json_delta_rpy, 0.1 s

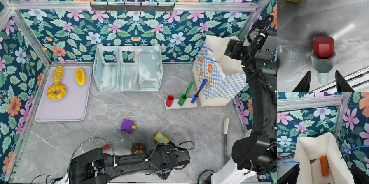R 528 -442 364, 88 -24 -41, -26 -97 1, 92. L 98 -98 31, 1 -2 -100, -58 -81 1, 43. Camera -5 -2 853, 53 -1 -85, 0 -100 1

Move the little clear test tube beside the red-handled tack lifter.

{"right": {"position": {"x": -2.6, "y": 0.5, "z": 1.6}, "grip": 1.00}, "left": {"position": {"x": 0.4, "y": 0.3, "z": -0.3}, "rotation": {"roll": 0.1, "pitch": -0.1, "yaw": -0.1}, "grip": 0.48}}
